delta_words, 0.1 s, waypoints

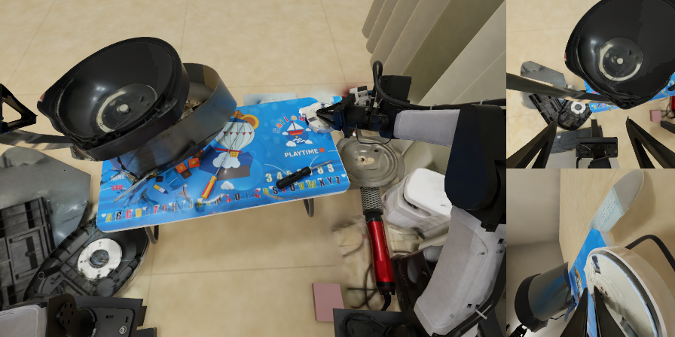R 189 551 466, -70 47 53, 39 88 -26, 6. L -372 283 233, 3 88 47, 100 -1 -3, 92. Camera 587, 0 88 47, 100 0 0

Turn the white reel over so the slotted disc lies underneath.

R left 10 up 32 away 2 tipaway 2 ccw 2 tipleft 2 close 1 L right 0 tipaway 0
